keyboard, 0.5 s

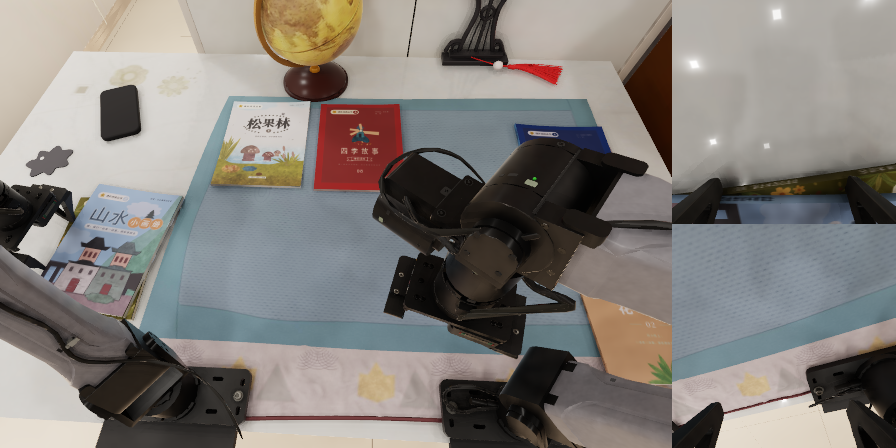R 118 438 126, 1 100 0, 93 -1 -35, 92. L -497 532 294, -4 100 3, 18 -3 98, 92. Camera 545, -2 86 51, 100 2 0

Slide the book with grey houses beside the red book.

L> d24 s5
